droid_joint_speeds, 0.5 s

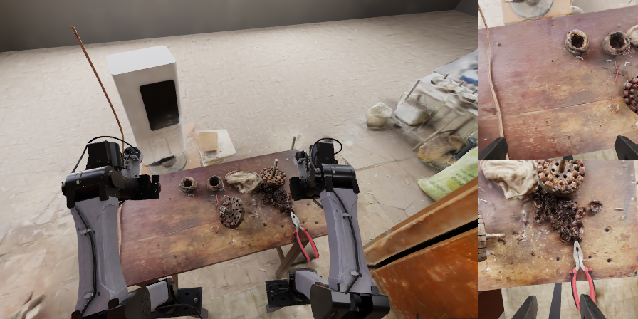R joints -9 71 85 -80 -6 -9, 257 -237 276, 41 5 -91, 4 -100 -4, 37. L joints 12 75 99 -84 7 10, 271 261 329, 49 0 -87, 1 -100 0, 92. Camera -84 -15 873, 64 -4 -77, -8 -100 -1

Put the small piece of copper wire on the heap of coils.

[0.26, -0.17, -0.48, 0.26, 0.08, 0.16, 0.61, 0.00, 0.00, 0.00, 0.00, 0.00, 0.00, 0.00]
